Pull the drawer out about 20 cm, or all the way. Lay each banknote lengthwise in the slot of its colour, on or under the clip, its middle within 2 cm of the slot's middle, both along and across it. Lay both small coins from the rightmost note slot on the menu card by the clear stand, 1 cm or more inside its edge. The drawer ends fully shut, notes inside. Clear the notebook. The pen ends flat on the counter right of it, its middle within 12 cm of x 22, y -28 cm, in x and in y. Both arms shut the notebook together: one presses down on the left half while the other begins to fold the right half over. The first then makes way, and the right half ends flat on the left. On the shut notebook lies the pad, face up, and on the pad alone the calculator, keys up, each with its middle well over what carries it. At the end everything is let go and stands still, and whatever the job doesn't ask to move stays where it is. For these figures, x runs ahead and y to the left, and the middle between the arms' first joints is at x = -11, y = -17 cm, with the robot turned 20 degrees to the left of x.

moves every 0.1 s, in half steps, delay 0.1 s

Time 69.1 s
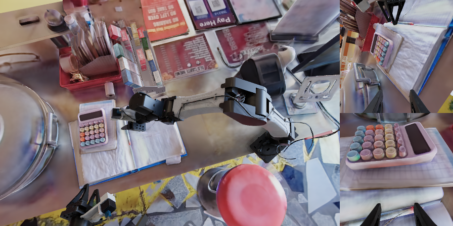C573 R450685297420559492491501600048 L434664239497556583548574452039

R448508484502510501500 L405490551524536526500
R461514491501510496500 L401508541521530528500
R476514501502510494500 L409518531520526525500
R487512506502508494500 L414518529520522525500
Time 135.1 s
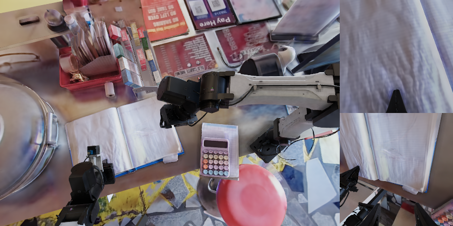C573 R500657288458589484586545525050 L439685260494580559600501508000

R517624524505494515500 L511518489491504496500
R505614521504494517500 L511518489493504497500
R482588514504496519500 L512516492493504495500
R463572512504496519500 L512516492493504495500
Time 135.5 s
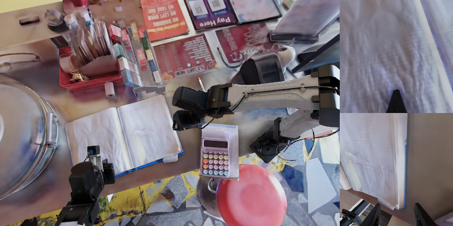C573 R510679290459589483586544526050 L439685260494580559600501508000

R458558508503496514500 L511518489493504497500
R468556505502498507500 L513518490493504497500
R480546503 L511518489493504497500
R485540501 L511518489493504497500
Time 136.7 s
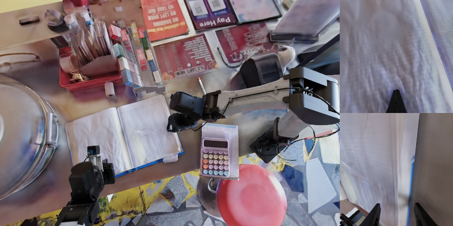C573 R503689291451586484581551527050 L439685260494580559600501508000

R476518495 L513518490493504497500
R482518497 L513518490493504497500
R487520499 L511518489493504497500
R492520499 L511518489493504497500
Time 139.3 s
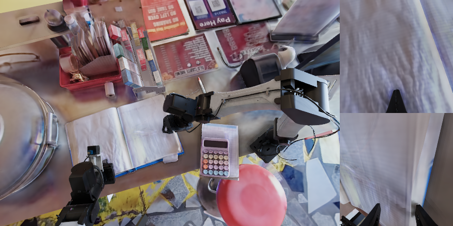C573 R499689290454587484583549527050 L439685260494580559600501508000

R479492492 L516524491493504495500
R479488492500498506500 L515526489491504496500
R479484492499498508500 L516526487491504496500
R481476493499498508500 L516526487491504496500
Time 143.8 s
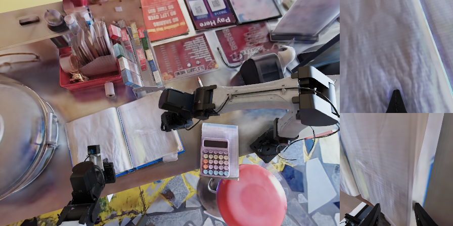C573 R498677290458589485585545527050 L439685261493580560600502509000

R465428486 L517526485490506494500
R463432484 L518526486490506494500
R460434480 L519526484490506494500
R460442480 L519526484490508494500
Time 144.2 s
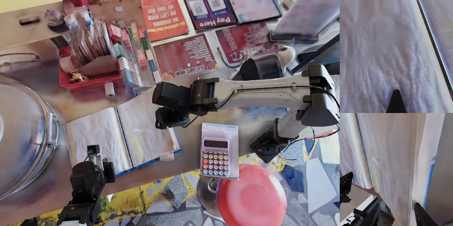C573 R493663289455588485584547527050 L438685261492579560600503509000

R462460481 L519526484490508494500
R472486485500500489500 L519524484490508494500
R492524493499504474500 L519526484490508494500
R511550504502508462500 L521526485490508492500
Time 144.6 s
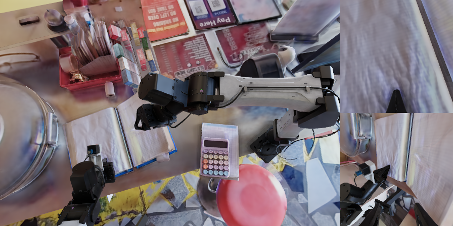C573 R478641283438576481570565530050 L438685261492579560600503509000

R516558508501510458500 L519524484490508494500
R515558506501510458500 L517526483488506493500
R511564504501510458500 L517526483488506493500
R505570504502510456500 L517526483488506493500
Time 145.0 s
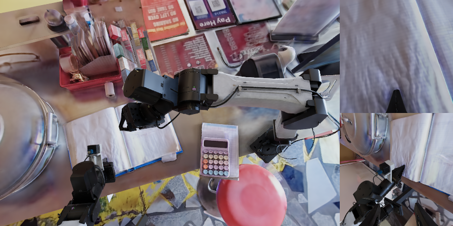C573 R469631280433571479565570529050 L438685261493579561600503509000

R504582506504510457500 L517526483488506493500
R505590508505510455500 L517526483488506493500
R522604515504512450500 L517524483488506493500
R533610521507512449500 L517524483488506493500
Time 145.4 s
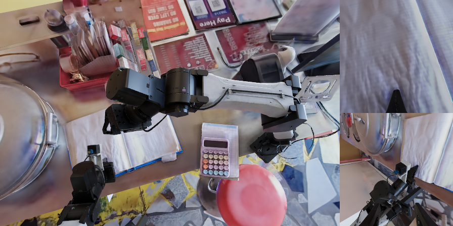C573 R461625276430568476562574528050 L438685261493579561600503509000

R546618526508512447500 L517524483488506493500
R549618530507512449500 L518526481488506493500
R549616530509512450500 L517526483488506493500
R546614531508510452500 L517524483488506493500
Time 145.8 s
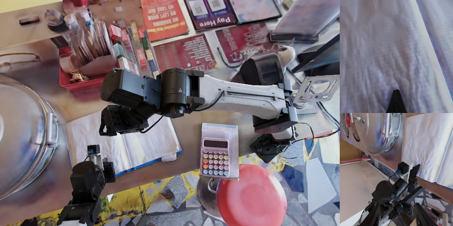C573 R460624275431568476563573527050 L438685261493579561600503509000

R546614531510510452500 L517524483488506493500
R544614530510510452500 L518526481488506493500
R542606529508510456500 L517524483488506493500
R542588525508508462500 L517524483488506493500
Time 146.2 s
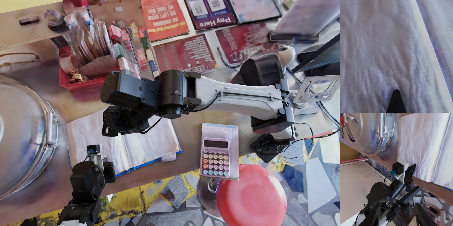C573 R460629276435573477568569526050 L438685261493579561600503509000

R540558518507506471500 L517524483488506493500
R532530512503504480500 L517526483488506493500
R523512507502502488500 L517526483488506493500
R516506504500500494500 L518526481488506493500
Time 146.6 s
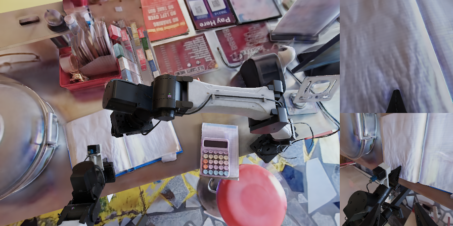C573 R464638278444581481576559526050 L438685261493579561600503509000

R507500503 L518524481488506493500
R504498501 L517524483488506493500
R503496499 L517526483488506493500
R503496499 L518526481488506493500
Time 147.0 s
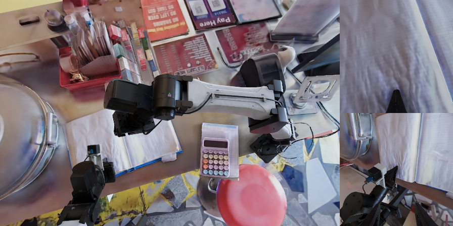C573 R465639278446582482578557526050 L438685261493579561600503509000

R501494498 L517524483488506493500
R501492498 L517524483488506493500
R499488497 L517524483488506493500
R499488497 L517526483488506493500
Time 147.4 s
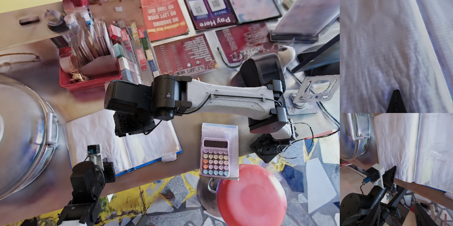C573 R466640278447583482579556526050 L438685261493579561600502509000

R499486497 L517524483488506493500
R499486497 L517524483488506493500
R506494502 L517524483488506493500
R515502506 L517524483488506493500
R537524514500500500500 L517524483488506493500
R550536521 L515526482488506493500
R566554530501498503500 L515526482488506493500
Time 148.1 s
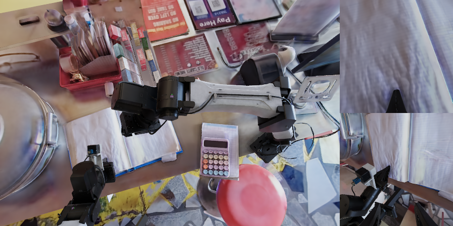C573 R471645280450585482581553526050 L438685261493579561600502509000

R572564534502498507500 L514526482488506493500
R573570539503496508500 L513524484488506493500
R571574538503496510500 L511524483488506493500
R567574537505496510500 L511524483488506493500
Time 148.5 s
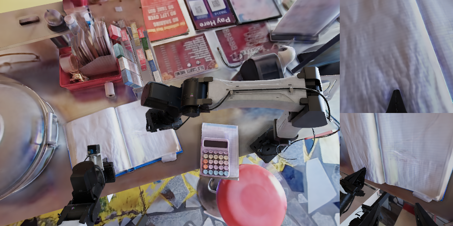C573 R489659286455588482584548526050 L438685261493579561600502509000

R570578536505494510500 L511524483488506493500
R553578529503494510500 L511526483488506493500
R534576524503494510500 L511524483490506494500
R498574510503494510500 L511526483488506493500
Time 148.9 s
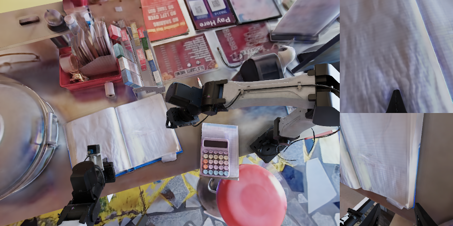C573 R504675292457589483584546527050 L438685261493579561600502509000

R478576500503496510500 L511526483488506493500
R465568495501496509500 L511526483488506493500
R471570493 L511526483488506493500
R478550491 L511524483490506494500
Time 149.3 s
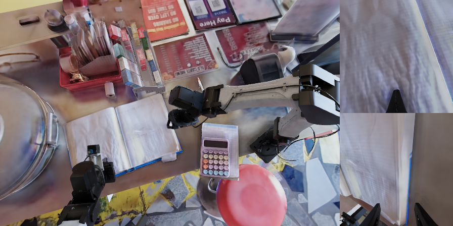C573 R503685294453587484582549528050 L438685261493579561600502509000

R480532490 L511524483490506494500
R475522486 L511526483488506493500
R475520482 L511526483488506493500
R477520482 L511524483490506494500
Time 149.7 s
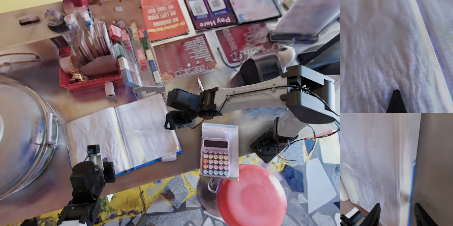C573 R501688293452586484581551529050 L438685261493579561600502509000

R479514488 L511524483490506494500
R484510492 L511524483490506494500
R488512493 L511524483490506494500
R490514494 L511526483488506493500
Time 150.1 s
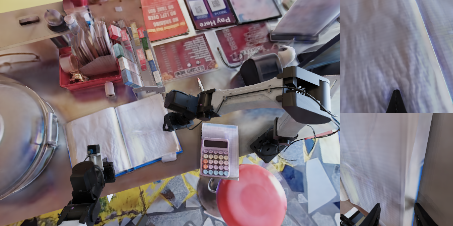C573 R499688292452586483581551530050 L438685261493579561600502509000

R490514494 L511524483490506494500
R490514494 L511524483490506494500
R494512493 L511524483488506493500
R498508495 L511524483488506493500
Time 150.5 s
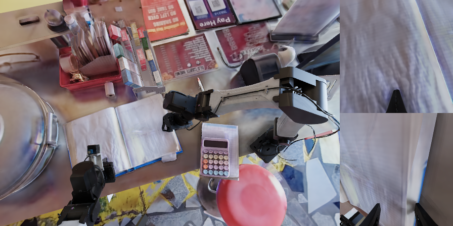C573 R498689292452586483581550529050 L438685261493579561600502509000

R497506497 L511524483490506494500
R497506497 L511524483490506494500
R499506497 L511524483490506494500
R499506497 L511526483490506494500
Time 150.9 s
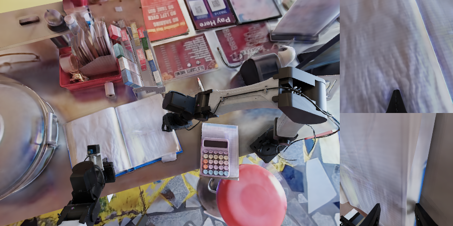C573 R498689292453587483582550528050 L438685261493579561600502509000

R499504497 L511526483488506493500
R499504497 L511526483488506493500
R499506497 L511524483490506494500
R499504497 L511524483490506494500
R499506497 L511524483490506494500
R499504497 L511526483488506493500
R499504497 L511526483490506494500
R499504497 L511524483490506494500
R497506497 L511524483490506494500
R497506497501500498500 L511526483488506493500
R495506496501498496500 L511526483488506493500
R495506496503498493500 L511524483490506494500
R493506495504498491506 L511524483490506494500
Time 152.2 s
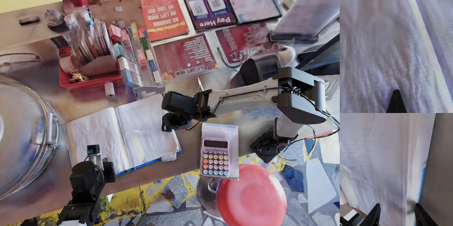C573 R498690292455588484583548528050 L438685261493579561600502509000

R491506495504498489506 L511526483489506496500
R491506495505498487507 L511526483489506496500
R491508495505500487500 L511526483488506493500
R484506492504500491500 L511524483488506493500
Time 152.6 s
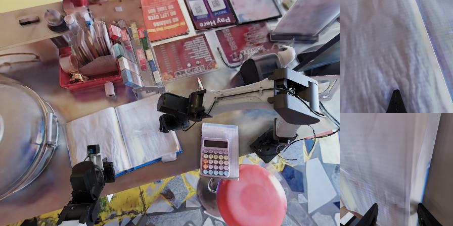C573 R497690292461591486586542530058 L438685261493579561600502509000

R478506489 L511524483490506494500
R475506488 L511524483489506496500
R477506487 L511526483487506495500
R476502489 L511524483490506494500
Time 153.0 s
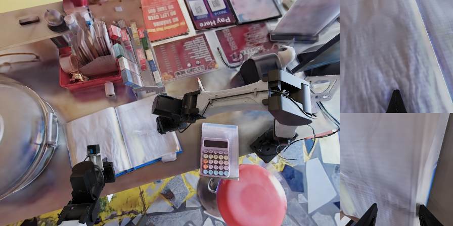C573 R495690291466593488588536530059 L438685261493579561600502509000

R479498488497496507500 L511524483490506494500
R479486488496496509500 L511524483489506496500
R479476488496496509500 L511524483489506496500
R479466488496496509500 L511526483488506493500
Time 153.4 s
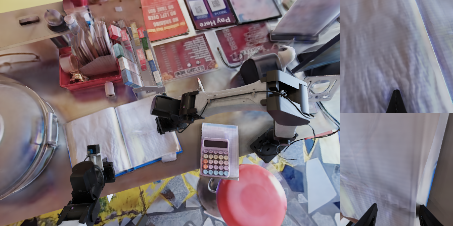C573 R495690291467594489589535530059 L438685261493579561600502509000

R481456488496496509500 L511526483488506493500
R481444488496496511500 L511524483489506496500
R479432488496496511500 L511526483489506496500
R477422487495496513500 L511524483489506496500
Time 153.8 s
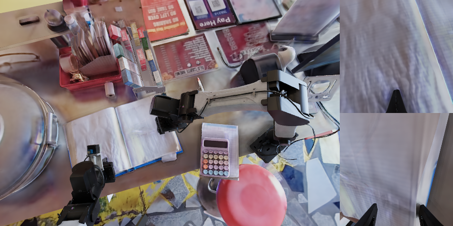C573 R495689291469594489590533530059 L438685261493579561600502509000

R475412486497496514500 L511524483489506496500
R473408485496496516500 L511526483487506495500
R472404485497496518500 L511526483487506495500
R472410485497496520500 L511524483489506496500
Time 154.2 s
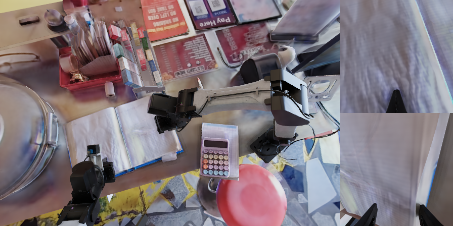C573 R495685291472595489591530530059 L438685261493579561600502509000

R471416487496496522500 L511524483489506496500
R471422487496496522500 L511524483489506496500
R471426487495496524500 L511524483489506496500
R471430487495496524500 L511524483489506496500
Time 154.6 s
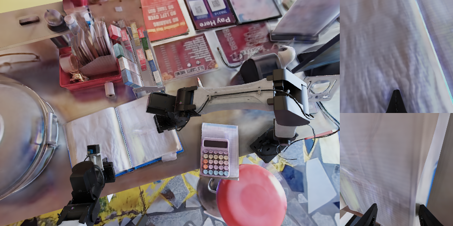C573 R495682291473596490591529530059 L438685261493579561600502509000

R471432487495496524500 L511526483487506495500
R471432487495496524500 L511524483489506496500
R471432487495496524500 L511524483489506496500
R471436487496498522500 L511524483487506495500
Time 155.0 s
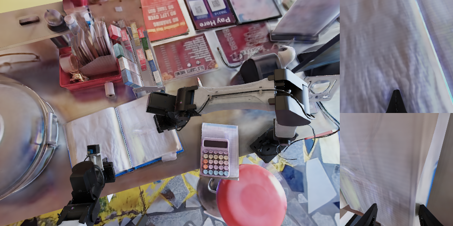C573 R495681291472596490591530530059 L438685261493579561600502509000

R473450487495498519500 L511524483489506496500
R475472488494498515500 L511524483489506496500
R476490489496498511500 L511524483489506496500
R478500491496498509500 L511524483487506495500
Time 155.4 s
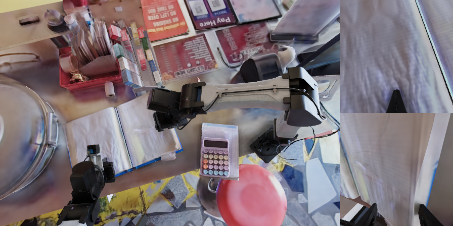C573 R494674291467594489589534530059 L438685261493579561600502509000

R478500491496498509500 L511526483487506495500
R479500492497498507500 L511524483489506496500
R479500492497498507500 L511524483489506496500
R479500492497498507500 L511524483489506496500
R479500492497498507500 L511526483487506495500
R479500492497498507500 L511524483489506496500
R479500492497498507500 L511524483489506496500
R479500492497498507500 L511524483487506495500
R479500492497498507500 L511524483487506495500
R478498491497498507500 L511524483489506496500
R478494491497498507500 L511524483489506496500
R472478489498498506500 L511524483487506495500
R468464488 L511526483487506495500
R463452486499498504500 L511524483489506496500
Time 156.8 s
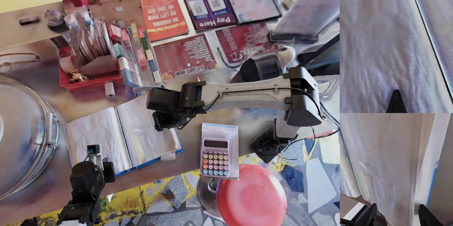C573 R494671291467594489589535530060 L438685261493579561600502509000

R459454484498498499500 L511524483489506496500
R457460483 L511524483489506496500
R461478485499498491500 L511526483487506495500
R472506489502500484500 L511524483487506495500
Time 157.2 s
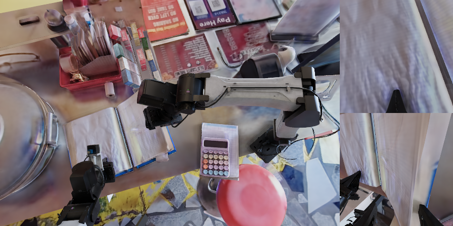C573 R486653288459590488585543531060 L438685261493579561600502509000

R487532495504502474500 L511524483487506495500
R511564504506504464500 L511524483489506496500
R535588514505506455500 L511524483489506496500
R552604520506506451500 L511524483487506495500
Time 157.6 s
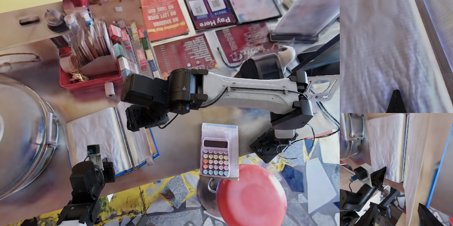C573 R475641284449585485578553533060 L438685261493579561600502509000

R558608522506506451500 L511524483489506496500
R560608523506506451500 L511524483487506495500
R558608522508506452500 L511524483489506496500
R558608522508506452500 L511524483489506496500
R558608522508506452500 L511524483487506495500
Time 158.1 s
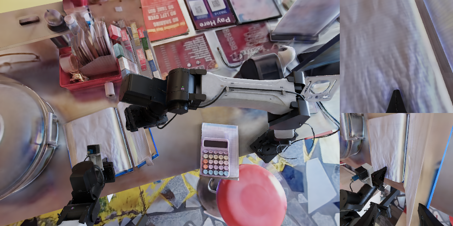C573 R475641283450585485579552532060 L438685261493579561600502509000

R554602521507506455500 L511524483487506495500
R545592517504506461500 L511524483489506496500
R532580512503504469500 L511524483489506496500
R524572509504502474500 L511524483487506495500
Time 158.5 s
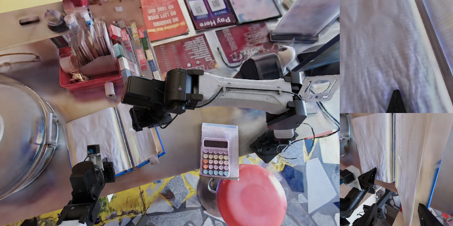C573 R479645285458590487584543532060 L438685261493579561600502509000

R521564508502502477500 L511524483487506495500
R517560506501502481500 L511524483487506495500
R513556505500502483500 L511524483489506496500
R511556504500502483500 L511524483489506496500
